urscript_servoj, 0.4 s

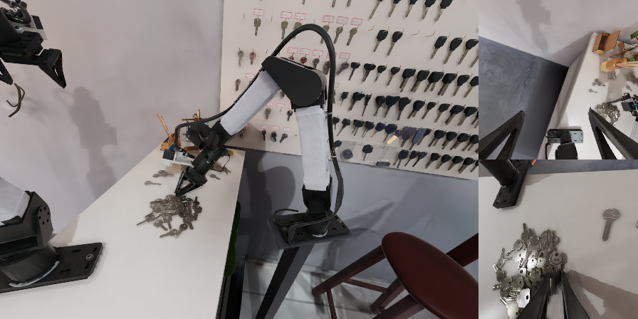R joints 48 113 59 -13 -41 -32, 181 56 19, -29 66 -69, 95 10 -30, 15. L joints 12 77 98 -86 6 11, 267 351 307, 45 0 -89, -1 -100 0, 92. Camera -261 11 415, 81 -25 -52, -23 -97 11
servoj([0.8374, 1.9682, 1.0261, -0.2319, -0.7093, -0.5629]) # right
rq_move(214) # right
servoj([0.2097, 1.3388, 1.7097, -1.4961, 0.1031, 0.1978]) # left
rq_move(0) # left

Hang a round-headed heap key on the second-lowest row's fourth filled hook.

servoj([0.8363, 1.9713, 1.0260, -0.2214, -0.7065, -0.5653]) # right
